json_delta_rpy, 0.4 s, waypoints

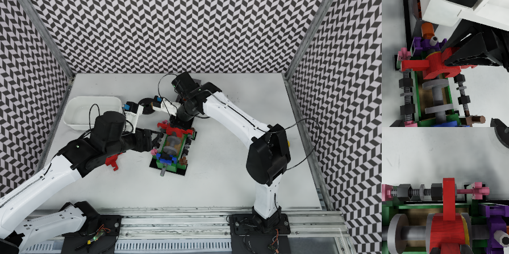R 334 14 167, 13 47 -87, 96 -27 0, 14. L 256 88 224, 58 -57 -58, -40 -82 40, 68. Camera -119 -39 880, 52 -1 -85, -1 -100 1

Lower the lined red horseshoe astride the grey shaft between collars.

{"right": {"position": {"x": 0.0, "y": 0.0, "z": -6.0}, "rotation": {"roll": 0.2, "pitch": 0.3, "yaw": 0.0}, "grip": 0.00}, "left": {"position": {"x": -0.2, "y": 0.1, "z": 0.8}, "rotation": {"roll": -0.2, "pitch": 0.1, "yaw": 0.2}, "grip": 0.65}}
